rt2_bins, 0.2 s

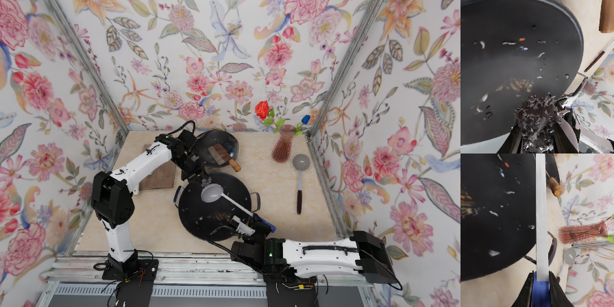R 170 -171 117, 92 5 -39, 37 -41 83, 18. L 311 36 164, -15 -57 -81, 31 -80 51, 30. Camera -124 -72 875, 64 0 -77, 1 -100 1

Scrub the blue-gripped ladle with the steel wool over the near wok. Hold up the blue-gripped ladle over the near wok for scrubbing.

0 128 128 128 128 128 128 255 118 127 129 128 130 127 255
